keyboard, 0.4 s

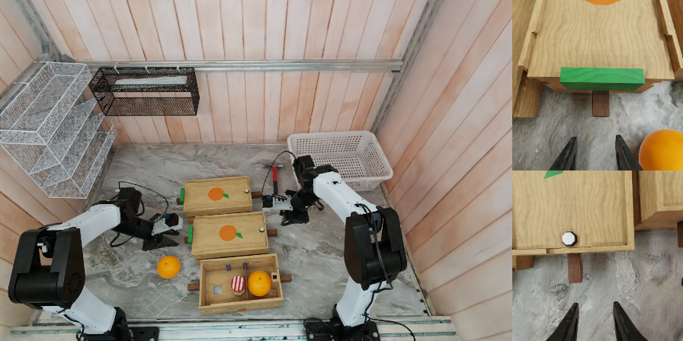R 90 783 441, -42 91 -1, -6 -2 100, 33. L -261 821 387, 69 72 5, 10 -2 -100, 33. Camera 882, 0 77 63, 100 0 0

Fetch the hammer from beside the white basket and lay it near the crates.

R> a16 r17 w88 k2 e15 l5 L> r3
